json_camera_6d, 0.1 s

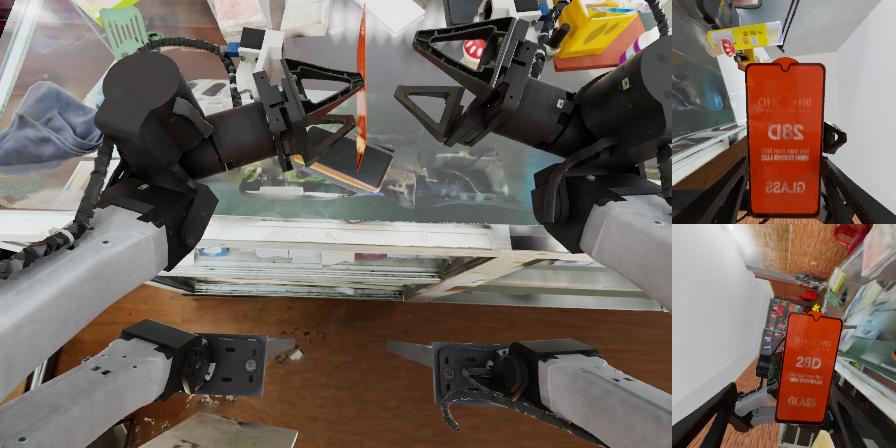R 78 -149 341, -94 -35 4, 1 9 100, 93. L 13 -127 370, 94 -32 13, 5 -23 -97, 73. Camera 556, 0 -30 -95
{"right": {"position": [0.078, -0.149, 0.341], "rotation": [0.350, -0.933, 0.080, 0.012, 0.090, 0.996], "gripper": 0.093}, "left": {"position": [0.013, -0.127, 0.370], "rotation": [-0.340, -0.919, 0.199, 0.051, -0.229, -0.972], "gripper": 0.073}}

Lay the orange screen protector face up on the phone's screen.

{"right": {"position": [0.078, -0.149, 0.341], "rotation": [0.350, -0.933, 0.080, 0.012, 0.090, 0.996], "gripper": 0.093}, "left": {"position": [0.013, -0.130, 0.338], "rotation": [-0.340, -0.938, 0.066, 0.001, -0.070, -0.998], "gripper": 0.069}}
